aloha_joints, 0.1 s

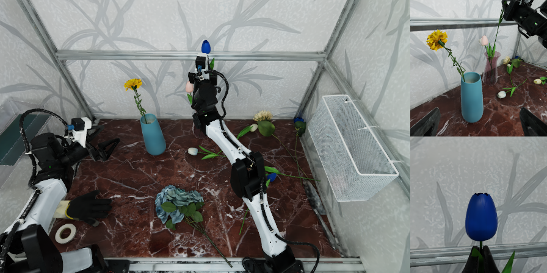R joints 30 141 138 37 32 -20, 618 -64 452, 88 -12 46, -14 -99 0, 3. L joints 19 73 49 13 58 8, 378 282 299, 76 -64 -10, -65 -76 2, 94. Camera -115 -63 885, 64 0 -77, 0 -100 0
[0.338, 1.272, 0.857, 0.235, 1.019, 0.136, 1.00, 0.516, 2.462, 2.415, 0.642, 0.565, -0.348, 0.03]

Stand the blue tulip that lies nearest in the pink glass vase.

[0.338, 1.272, 0.857, 0.235, 1.019, 0.136, 1.00, 0.510, 2.472, 2.445, 0.585, 0.570, -0.339, 0.00]
